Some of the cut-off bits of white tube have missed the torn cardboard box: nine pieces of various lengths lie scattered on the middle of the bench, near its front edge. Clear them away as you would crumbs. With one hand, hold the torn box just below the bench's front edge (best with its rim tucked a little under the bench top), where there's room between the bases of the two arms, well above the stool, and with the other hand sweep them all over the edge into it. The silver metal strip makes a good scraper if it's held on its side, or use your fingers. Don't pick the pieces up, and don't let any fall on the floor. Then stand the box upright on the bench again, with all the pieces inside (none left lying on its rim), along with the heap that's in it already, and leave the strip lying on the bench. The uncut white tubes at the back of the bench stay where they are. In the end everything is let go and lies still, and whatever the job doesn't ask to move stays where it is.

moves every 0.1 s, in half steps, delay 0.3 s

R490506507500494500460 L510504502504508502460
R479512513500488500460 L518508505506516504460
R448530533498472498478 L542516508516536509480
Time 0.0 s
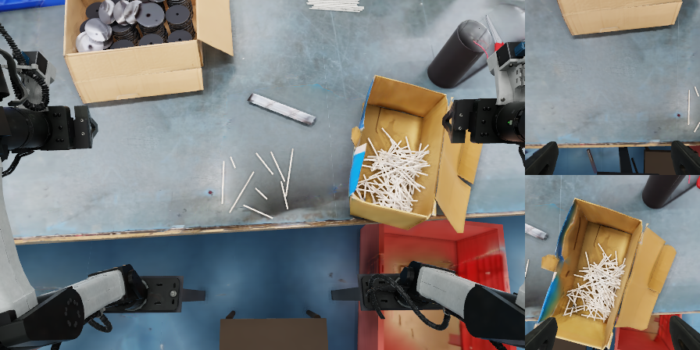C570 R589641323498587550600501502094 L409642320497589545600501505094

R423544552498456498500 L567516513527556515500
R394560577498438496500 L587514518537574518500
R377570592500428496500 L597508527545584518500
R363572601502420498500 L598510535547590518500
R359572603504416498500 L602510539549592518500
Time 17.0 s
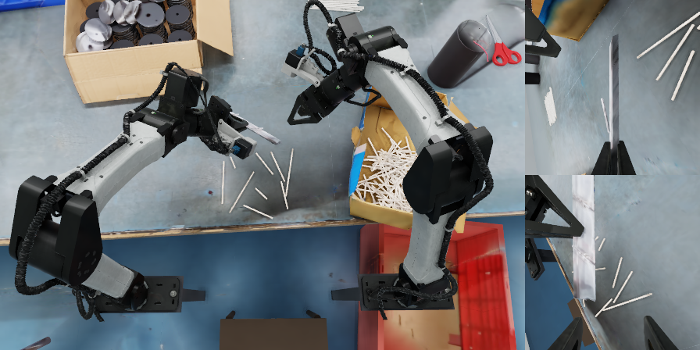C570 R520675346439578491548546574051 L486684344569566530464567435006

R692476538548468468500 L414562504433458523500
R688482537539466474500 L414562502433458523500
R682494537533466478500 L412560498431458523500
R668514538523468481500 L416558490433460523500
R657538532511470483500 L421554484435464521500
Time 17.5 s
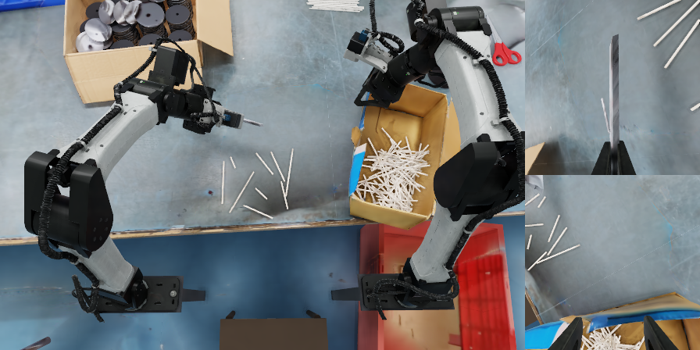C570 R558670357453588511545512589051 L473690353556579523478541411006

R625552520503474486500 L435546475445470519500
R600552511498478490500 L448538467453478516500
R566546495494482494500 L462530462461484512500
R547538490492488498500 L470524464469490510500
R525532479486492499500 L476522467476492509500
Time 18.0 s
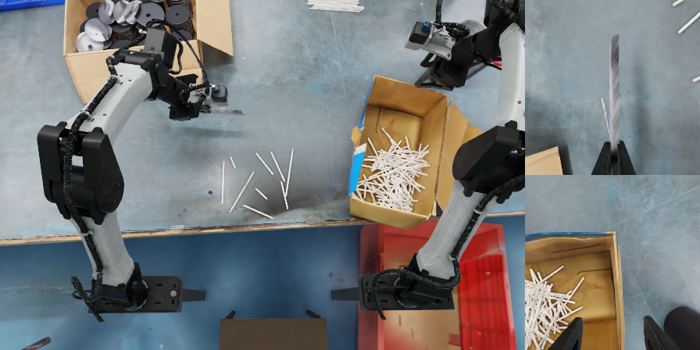C570 R588673368459589521534494594051 L462696359547588511496515401006

R519526477486496499500 L478522469480496509500
R513522475484498501500 L479522471482496509500
R511520473484498501500 L479520473482496507500
R511520473484500501500 L481520473482498507500
R511520473482500501500 L481520473484498507500
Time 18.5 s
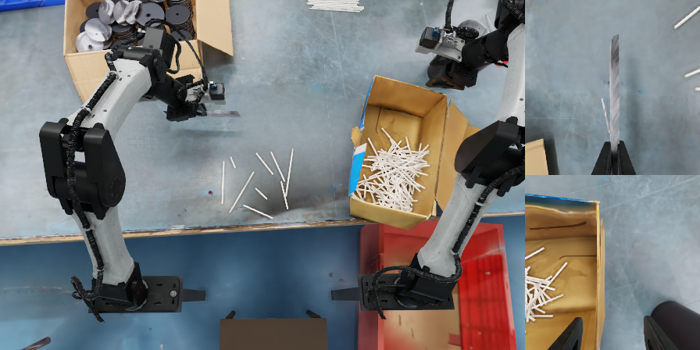C570 R593675371460589522529489595051 L460697358545589507499509400006

R511520473482500501500 L483518475486498505500
R511522473482500501500 L489510481490498503500
R509520472482500501500 L495508486492500504500
R503514472484500501500 L498508490
R495506474486500503500 L500506494
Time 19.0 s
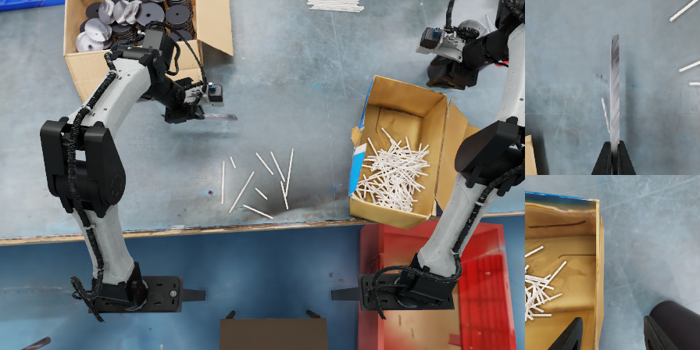C570 R594676371460589521529490595051 L458699356543590503500504400006

R491504474486500503500
R491502474486500505500
R491502474486500505500
R489502473486500505500
R489502473486500505500
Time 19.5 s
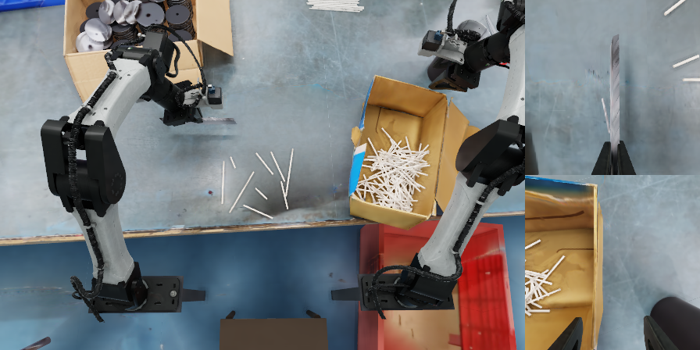C570 R595678370462590520529491595051 L457700354542591501500501400006

R491502474486500505500
R491502474486500505500
R489502473486500505500
R491502474486500505500
R489502473486500505500
R491502474486500505500
R491502474486500505500
R489502473488500505500
R491502476488500505500
R491500476488500503500
R491498478490500503500
R491498478490500503500
R485508473488500503500
R480520469486500505500
R470538468486500505500
R465532480496500502500
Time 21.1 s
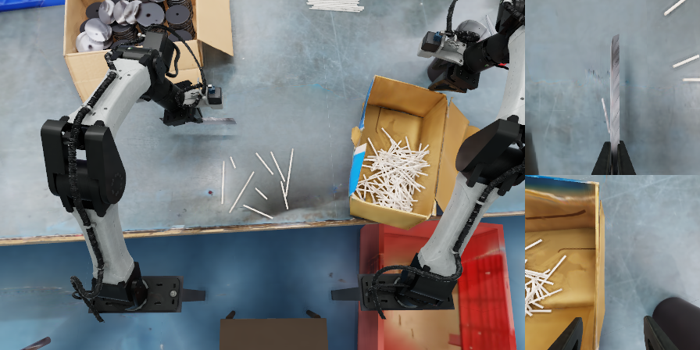C570 R595679370461590519529493596051 L457700354542591501500501400006

R466520508510500497500
R466524532520500493500
R471532551524500493500
R477536553522500493500
R487520557526500491500
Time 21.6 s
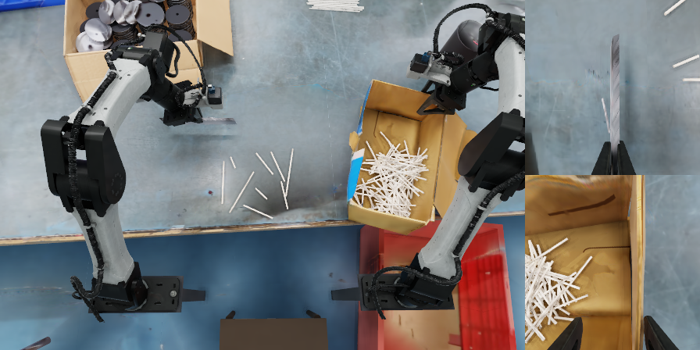C570 R590690359456590503529512595052 L457700354542591501500501400006

R497508562530500491500
R501500564532500492500
R503494564532500492500
R505492564532500492500
R505492564532500492500
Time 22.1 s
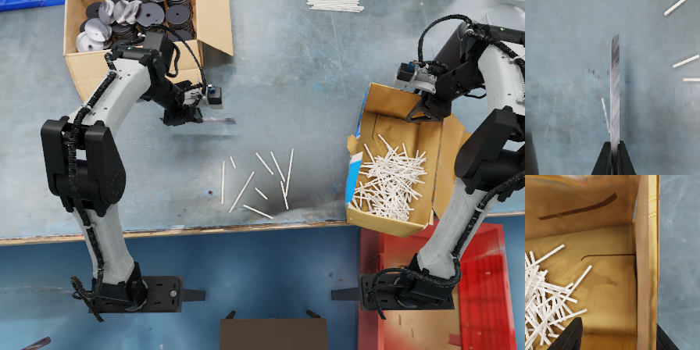C570 R586696357455589498529516594052 L457700354542591501500501400006

R505492564532500492500
R505492564532500492500
R505492564532500492500
R509492563532500492500
R511490557530500491500
R514488549526500493500
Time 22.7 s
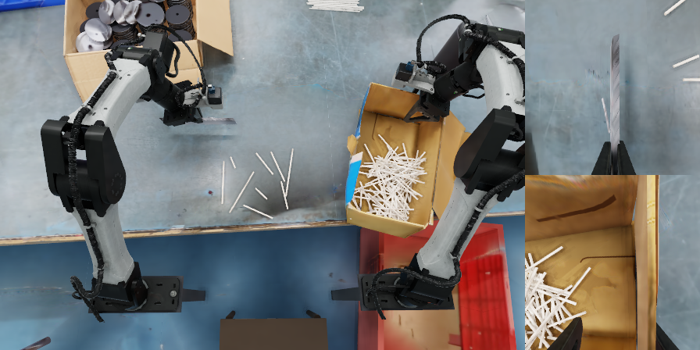C570 R585697359455589499529515595052 L457700354542591501500501400006

R512488541522500493500
R510490533518500495500
R509492524514500497500
R505496516508500496500
R504500508
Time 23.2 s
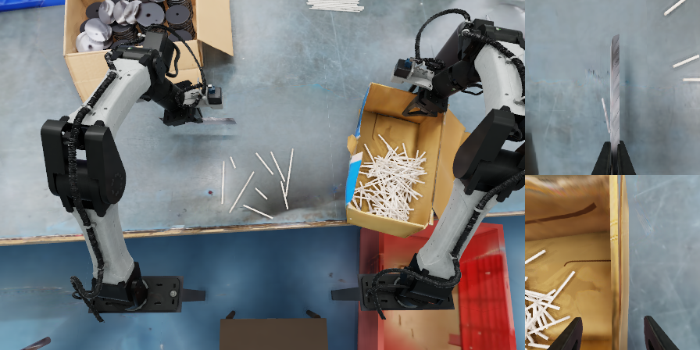C570 R586696364457590508529506596052 L457700354542591501500501400006

hold
hold
hold
hold
R498502496502500500460
